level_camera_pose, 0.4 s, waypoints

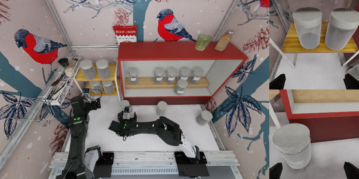R -46 764 412, 13 30 94, 99 -2 -13, 91. L -291 626 443, -1 44 90, 100 0 1, 92. Camera 883, 0 76 65, 100 0 0
R488691353513530594599498487091 L427657361499544590600500501092

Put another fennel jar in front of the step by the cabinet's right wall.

R477699355516527595599497484092
